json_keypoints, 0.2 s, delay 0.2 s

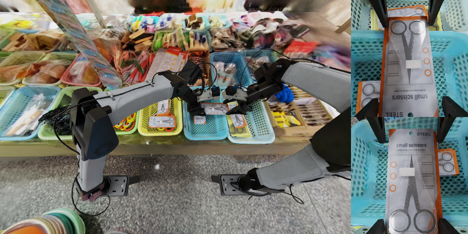R 328 -261 143, 2 59 -81, 100 -3 0, 63. L 330 -146 139, -3 -68 -74, -100 4 0, 76. Camera 54 -11 575, 46 0 -89, -1 -100 -1
{"right": {"points": [325.9, -331.7, 240.6, 286.6, -260.0, 143.4, 369.7, -262.8, 143.3]}, "left": {"points": [333.5, -64.8, 227.1, 282.3, -144.0, 138.7, 378.2, -148.1, 139.0]}}

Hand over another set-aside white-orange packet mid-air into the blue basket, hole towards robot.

{"right": {"points": [325.8, -331.6, 240.6, 290.2, -260.0, 143.4, 366.0, -262.6, 143.3]}, "left": {"points": [333.6, -64.5, 225.8, 283.4, -143.6, 136.8, 379.0, -146.7, 137.0]}}
